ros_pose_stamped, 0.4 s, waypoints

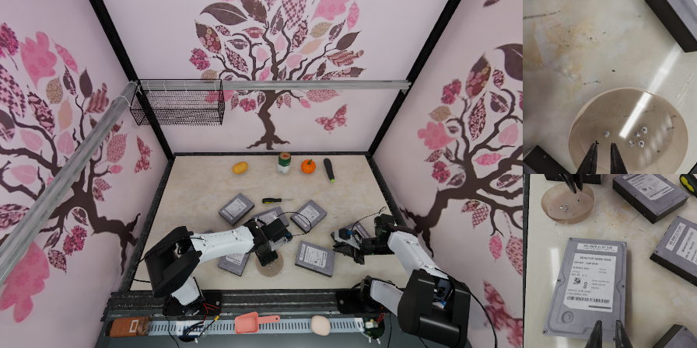R 163 -219 92, 19 75 -64, 97 -25 0, 12. L 160 37 43, 12 -20 -97, -90 -44 -2, 13. Camera -128 65 880, 64 -1 -77, -1 -100 0
right_pose: {position: {x: 0.1626, y: -0.2194, z: 0.0920}, orientation: {x: -0.715, y: -0.556, z: -0.335, w: 0.261}}
right_gripper: {position: 0.0121}
left_pose: {position: {x: 0.1602, y: 0.0369, z: 0.0432}, orientation: {x: 0.841, y: -0.529, z: 0.103, w: 0.052}}
left_gripper: {position: 0.0129}

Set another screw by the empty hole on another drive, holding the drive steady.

right_pose: {position: {x: 0.1632, y: -0.2196, z: 0.0928}, orientation: {x: -0.714, y: -0.557, z: -0.335, w: 0.260}}
right_gripper: {position: 0.0123}
left_pose: {position: {x: 0.1594, y: 0.0338, z: 0.0460}, orientation: {x: 0.838, y: -0.531, z: 0.109, w: 0.065}}
left_gripper: {position: 0.0120}
